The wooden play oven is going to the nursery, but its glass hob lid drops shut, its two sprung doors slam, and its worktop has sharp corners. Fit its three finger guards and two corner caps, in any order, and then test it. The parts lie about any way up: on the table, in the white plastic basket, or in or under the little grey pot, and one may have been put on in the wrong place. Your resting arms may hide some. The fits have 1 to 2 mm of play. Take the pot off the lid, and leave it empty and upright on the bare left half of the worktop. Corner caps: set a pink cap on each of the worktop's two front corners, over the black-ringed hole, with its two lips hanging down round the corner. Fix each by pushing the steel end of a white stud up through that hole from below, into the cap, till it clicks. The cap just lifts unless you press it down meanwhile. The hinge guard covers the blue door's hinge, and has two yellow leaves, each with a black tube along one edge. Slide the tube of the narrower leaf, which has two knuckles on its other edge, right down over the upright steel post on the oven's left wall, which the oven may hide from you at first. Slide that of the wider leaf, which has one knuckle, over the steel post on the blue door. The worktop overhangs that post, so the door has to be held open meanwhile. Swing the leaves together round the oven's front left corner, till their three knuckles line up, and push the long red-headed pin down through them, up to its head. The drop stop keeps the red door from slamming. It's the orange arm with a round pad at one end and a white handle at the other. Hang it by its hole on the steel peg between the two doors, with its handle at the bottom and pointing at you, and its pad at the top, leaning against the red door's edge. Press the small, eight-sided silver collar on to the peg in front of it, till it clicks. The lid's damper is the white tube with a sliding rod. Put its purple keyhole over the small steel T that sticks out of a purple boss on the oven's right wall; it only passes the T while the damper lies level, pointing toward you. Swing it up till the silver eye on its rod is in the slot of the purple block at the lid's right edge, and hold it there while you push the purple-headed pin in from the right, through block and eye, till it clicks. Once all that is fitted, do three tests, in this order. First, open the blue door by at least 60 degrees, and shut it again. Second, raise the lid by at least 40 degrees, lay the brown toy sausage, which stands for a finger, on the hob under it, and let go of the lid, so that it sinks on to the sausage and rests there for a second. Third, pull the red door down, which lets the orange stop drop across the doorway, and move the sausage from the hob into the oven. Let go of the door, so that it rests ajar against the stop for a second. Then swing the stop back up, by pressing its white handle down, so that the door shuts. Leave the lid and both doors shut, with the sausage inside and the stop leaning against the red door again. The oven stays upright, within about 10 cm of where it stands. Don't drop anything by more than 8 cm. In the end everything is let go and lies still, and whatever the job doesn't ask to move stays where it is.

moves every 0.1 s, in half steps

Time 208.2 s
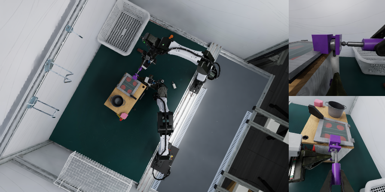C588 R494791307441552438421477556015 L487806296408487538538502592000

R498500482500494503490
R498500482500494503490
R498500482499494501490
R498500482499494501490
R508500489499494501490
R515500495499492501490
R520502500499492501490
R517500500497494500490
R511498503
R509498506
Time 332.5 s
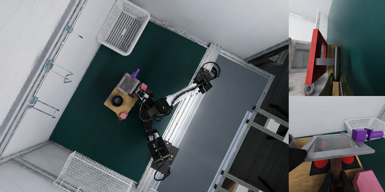C588 R488793272433542561568501574018 L500832254480530593532592477014

R503502489503498500482
R503502489503498500484
R501502490503498500484
R501502490501498499484
R501500493
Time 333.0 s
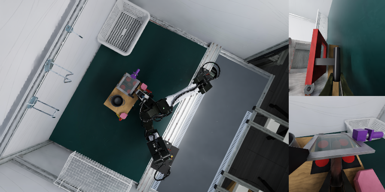C588 R488793271433541561567501574017 L500832254480530593532592477014

R501500496
hold
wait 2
R515500493
R531502488501502499490
R544502481
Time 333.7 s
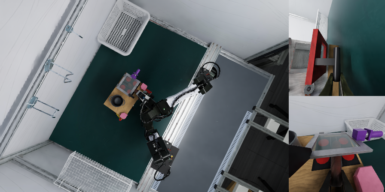C588 R489793269433541562567500574017 L500832254480530593532592477014

R549500478
R552502481
R555500486497504497490
R565500485497504494490
R576498482498506493490
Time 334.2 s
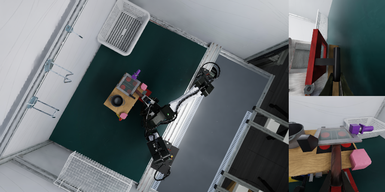C588 R497793263432540561567500574017 L500832254480530593532592477014

R582492479499506496490
R586490477499506496490
R579488473497506500490
R570488468497506503490
R552504464492500503490
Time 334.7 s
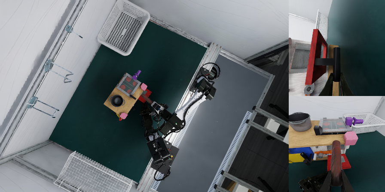C588 R512794252432543559565500576017 L500832254480530593532592477014

R538520461487494502490
R517540477484486499490
R503558489484480496490
R490550516489482497490
R478528529489488503490
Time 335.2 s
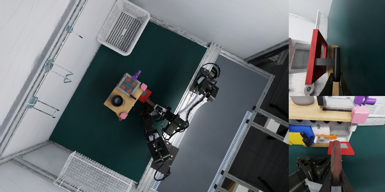C588 R517806248430550551558497582017 L500832254480530593532592477014

R474500524490494507490
R464492529493500510490
R461488526495500511490
R461490532496502513490
R469484529497502511490
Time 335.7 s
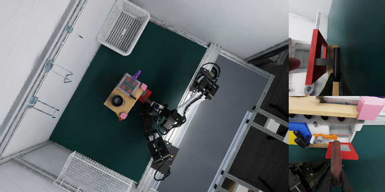C588 R512812252429551548555497584017 L500832254480530593532592477014

R475478526496504513490
R479478524497504511490
R482482530497504509490
R482484533497506509490
R484484531497506509490
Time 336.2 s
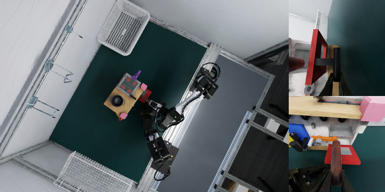C588 R509814254429550548555497584017 L500832254480530593532592477014

R484482529497506509490
R484484529497504509490
R486482526497504509490
R492482523497504509490 L487500496
R493476519497504509490 L476502493499490501500
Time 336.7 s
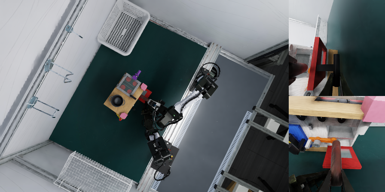C588 R507815256428550549555497584017 L504832255485530594531592476014

R495476517497506509490 L476502493499490501500
R495476517497506509490 L477502495499490501500
R496476518497506509490 L479502493499492501500
R496476516497506509490 L480502495499492501500
R497480514497504509490 L483502495499492501500
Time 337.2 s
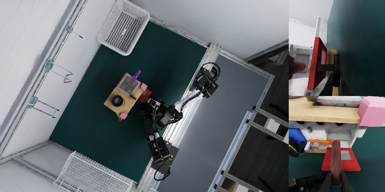C588 R507813257428550549556498583017 L504832255485530594531592476014

R499486507500502506490 L484502496499492501500
R500494506 L484502496499492501500
R499498504 L484502496499492501500
R499498501 L484502496499492501500
L484502496499494501500
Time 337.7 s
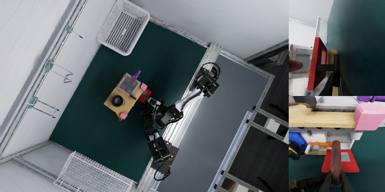C588 R507812258428548549556500583017 L504832255485530594531592476014

L487502496499494501500
L487502496499494501500
L489502497499494501500
L489502497499494501500
L489502497499494501500
L489502497500494500500
L489502497500494500500
L489502497
L489502497
L489502497
L489502497
L490502496
L491500497
L491500497
L491500497
L491500497
L491500497
L491500497
R490500502 L491500497
R482500505500498503490 L491500497
R475500509 L491500497
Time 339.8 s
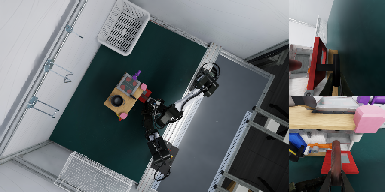C588 R506811259427547550556499583017 L504832255486530594531592476014

R472502509 L491500497
R473506510 L491500497
R476508510499498501490 L491500497
R476512510 L491500497
R478514509499496501490 L491500497
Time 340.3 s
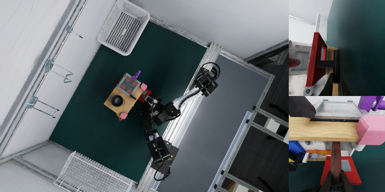C588 R501810262427546551557499582017 L501832254482530593532592476014

R473512513 L506498503
R475512512 L514496505501506499500
R475510509497498503490 L514496505
R473510508 L513496504
R473510508499496504490 L513496504
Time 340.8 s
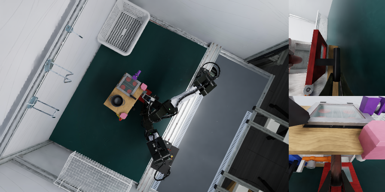C588 R497811265427544552557499582017 L501832254481530593532592477014

R472508506499496507490 L513496504
R470510505499496507490 L513496504
R470510505500496508490 L513496504
R472510506500496508490 L513496504
R475512506500496508490 L513496504
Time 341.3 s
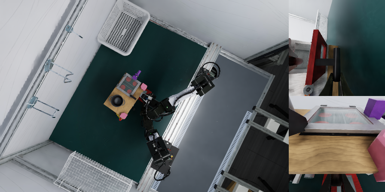C588 R492811268425541552557500582017 L501832254480531593532592477014

R473512508500496508490 L510496504
R473514508502498507490 L509496503
R475514509500498506490 L507496501
R476514507500496506490 L507496501
R478514509 L506496503
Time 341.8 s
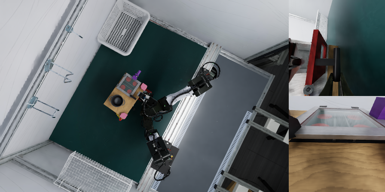C588 R487812270424537553557499582017 L501832254480531593532592477014

R478516509499498504490 L504498501
R485518505 L504498501
R490516499 L504498501
R494510494496496501490 L506498503
R496506493496496501490 L506498503
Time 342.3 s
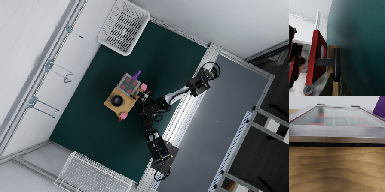C588 R486814272424536555558498581017 L501832254480531593532592477014

R496508493496496501490 L504498501
R496508493496496501490 L504498501
R496508493496496501516 L504498501
R497508494496496501516 L504498501
R499508496497496500514 L504498501
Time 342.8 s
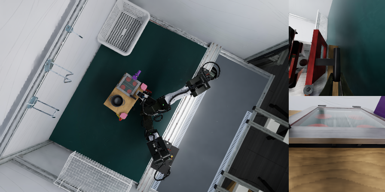C588 R485814272424536554557500582031 L501832254480531593532592477014

R500508497 L504498501
R500506497 L504498501
L504498501
R516504498499502496500 L504498501
R530504495498502493500 L504498501
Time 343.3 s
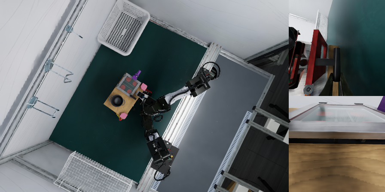C588 R485815271423537552556500583031 L501832254480531593532592477014

R528502497498502493500 L504498501
R535498495498502490500
R541496489500502489500
R544496487500500489500
R534492491500500492500
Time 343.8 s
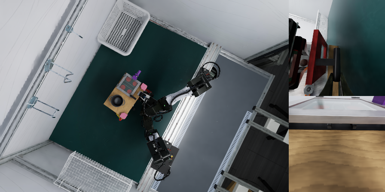C588 R489816270425541553557499582032 L501832254481530593532592477014

R528488491498500493500
R524480490
R521472484
R518464478494498503500
R515460479493498504500
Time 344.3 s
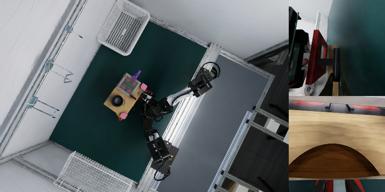C588 R492818269427544553557496582032 L501832254481530593532592477014

R511460483494498506500
R507462484493500507500
R504462487493500507500
R503464489496500507500
R501462487496500507500
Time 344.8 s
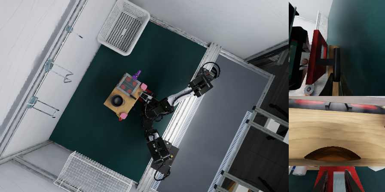C588 R493818269428545553557496582032 L501832254481530593532592477014

R501462487496500507500
R500464489496500507500
R501476496497500506500
R501490501
R501502504
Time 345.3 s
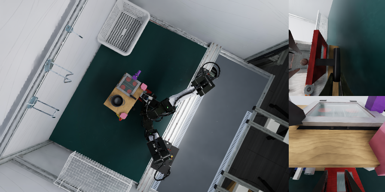C588 R493813267426544551557501582032 L501832254481530593532592477014

R503504503
R503504503
R500504503
R500504503
R501504501
R501504501
R500504503
R501504501
R501504501
R501504501501500499468
R501504501501500499468
R501504501501500499488
